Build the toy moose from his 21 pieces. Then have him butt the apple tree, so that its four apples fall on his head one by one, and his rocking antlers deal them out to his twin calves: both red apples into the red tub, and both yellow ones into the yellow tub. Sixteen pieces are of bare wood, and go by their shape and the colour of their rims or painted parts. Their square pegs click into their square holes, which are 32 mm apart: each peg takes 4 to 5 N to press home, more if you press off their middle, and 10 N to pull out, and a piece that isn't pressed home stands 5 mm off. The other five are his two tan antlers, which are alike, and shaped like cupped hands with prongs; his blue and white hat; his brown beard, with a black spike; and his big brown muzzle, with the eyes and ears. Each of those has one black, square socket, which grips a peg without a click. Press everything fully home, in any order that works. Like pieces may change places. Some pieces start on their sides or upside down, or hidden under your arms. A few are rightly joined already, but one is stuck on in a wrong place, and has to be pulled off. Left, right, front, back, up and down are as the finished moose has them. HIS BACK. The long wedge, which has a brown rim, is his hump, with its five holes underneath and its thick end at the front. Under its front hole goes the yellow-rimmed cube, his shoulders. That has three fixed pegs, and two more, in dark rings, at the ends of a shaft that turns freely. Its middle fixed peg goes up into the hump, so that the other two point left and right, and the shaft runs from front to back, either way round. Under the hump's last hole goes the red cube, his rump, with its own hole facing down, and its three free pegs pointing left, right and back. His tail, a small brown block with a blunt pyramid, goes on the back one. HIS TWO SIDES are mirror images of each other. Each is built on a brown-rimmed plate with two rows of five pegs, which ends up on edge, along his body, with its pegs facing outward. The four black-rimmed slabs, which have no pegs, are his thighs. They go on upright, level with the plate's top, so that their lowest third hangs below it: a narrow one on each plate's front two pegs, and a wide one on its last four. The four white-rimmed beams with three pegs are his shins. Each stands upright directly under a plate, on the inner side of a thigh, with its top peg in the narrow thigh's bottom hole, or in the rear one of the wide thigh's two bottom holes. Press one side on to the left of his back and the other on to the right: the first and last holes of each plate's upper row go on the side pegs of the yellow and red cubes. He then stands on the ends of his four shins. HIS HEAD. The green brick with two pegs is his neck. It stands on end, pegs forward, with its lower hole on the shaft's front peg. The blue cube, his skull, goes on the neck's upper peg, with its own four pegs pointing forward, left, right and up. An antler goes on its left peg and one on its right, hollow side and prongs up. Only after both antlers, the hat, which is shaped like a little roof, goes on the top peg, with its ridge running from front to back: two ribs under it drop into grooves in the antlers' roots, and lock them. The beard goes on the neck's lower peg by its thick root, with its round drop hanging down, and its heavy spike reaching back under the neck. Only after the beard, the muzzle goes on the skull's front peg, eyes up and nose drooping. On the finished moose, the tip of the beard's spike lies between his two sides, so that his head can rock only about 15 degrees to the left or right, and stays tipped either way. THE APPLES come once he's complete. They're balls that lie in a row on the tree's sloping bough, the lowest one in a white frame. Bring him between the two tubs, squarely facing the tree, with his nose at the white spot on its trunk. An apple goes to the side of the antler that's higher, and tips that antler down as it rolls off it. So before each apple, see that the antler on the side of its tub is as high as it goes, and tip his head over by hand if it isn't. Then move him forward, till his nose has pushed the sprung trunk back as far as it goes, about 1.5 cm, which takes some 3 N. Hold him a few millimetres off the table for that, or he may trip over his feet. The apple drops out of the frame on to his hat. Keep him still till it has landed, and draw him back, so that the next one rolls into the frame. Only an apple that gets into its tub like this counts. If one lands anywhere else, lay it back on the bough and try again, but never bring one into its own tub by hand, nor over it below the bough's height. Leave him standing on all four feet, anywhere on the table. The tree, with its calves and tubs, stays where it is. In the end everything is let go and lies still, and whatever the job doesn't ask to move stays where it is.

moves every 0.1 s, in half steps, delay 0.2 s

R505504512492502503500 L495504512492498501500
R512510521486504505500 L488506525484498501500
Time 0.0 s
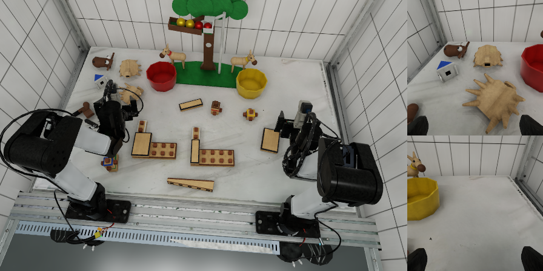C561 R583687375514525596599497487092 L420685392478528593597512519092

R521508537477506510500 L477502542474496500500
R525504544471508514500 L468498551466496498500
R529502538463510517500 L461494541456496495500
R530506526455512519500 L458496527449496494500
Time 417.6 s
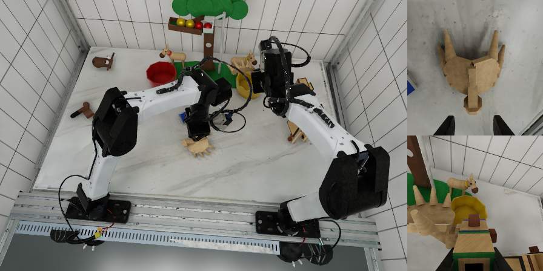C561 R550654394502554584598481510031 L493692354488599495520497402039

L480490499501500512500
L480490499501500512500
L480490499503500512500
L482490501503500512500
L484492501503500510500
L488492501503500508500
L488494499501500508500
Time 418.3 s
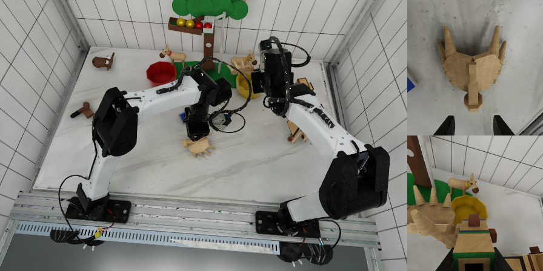C561 R550654394502554584598481510031 L493692354487599495520498402039

L488494499501500508500
L488494499501500508500
L490494499501500508500
L490494501502500506500
L490494501502500506500
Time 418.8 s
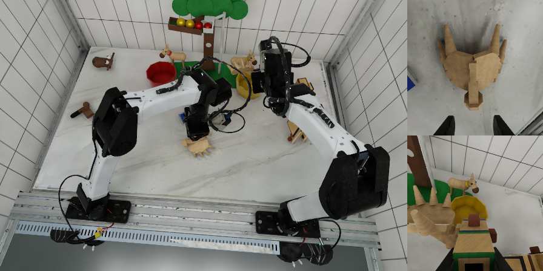C561 R550654394502554584598481510031 L492691354486599495520498402039

L490496501502500506500
L490496501502500506500
L490496501502500506500
L490496501502500506500
L486516499503500510500
L484536499501500510500
L486536497501500510500
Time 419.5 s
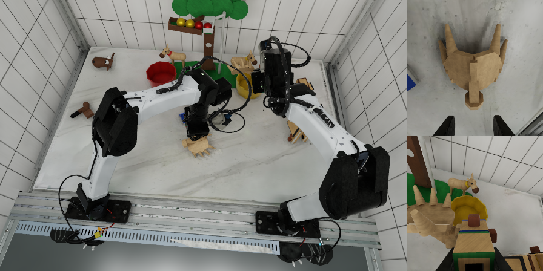C561 R550654394502554584598481510031 L492692354485599496520499402039

L488544497499500508500
L490544501500498506500
L490538499
L490536501
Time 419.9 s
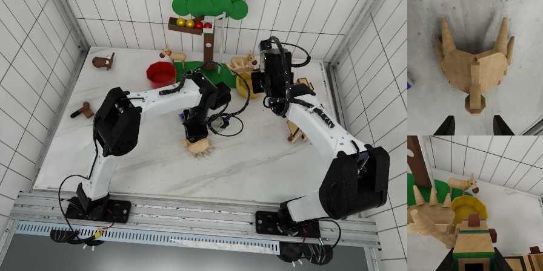C561 R550654394502554584598481510031 L490697354482598495520499402039

L492532501
L492530501
L492528501
L492526501
